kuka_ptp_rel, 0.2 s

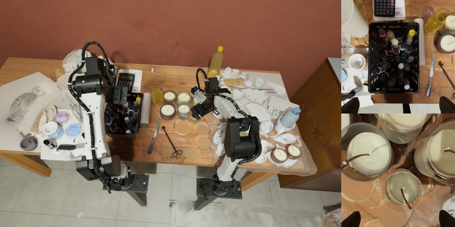R joints 10 99 72 -46 -10 -28, 368 -126 103, 26 23 -94, 64 -77 -1, 93. L joints 13 77 99 -84 6 11, 276 265 314, 47 0 -88, 0 -100 0, 94. Camera -191 6 968, 52 2 -85, 6 -100 1

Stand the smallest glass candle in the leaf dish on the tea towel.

R: PTP_REL {A1 0.30, A2 1.15, A3 -0.49, A4 1.90, A5 0.10, A6 0.31}
R: GRIP(94.0)
L: GRIP(94.0)
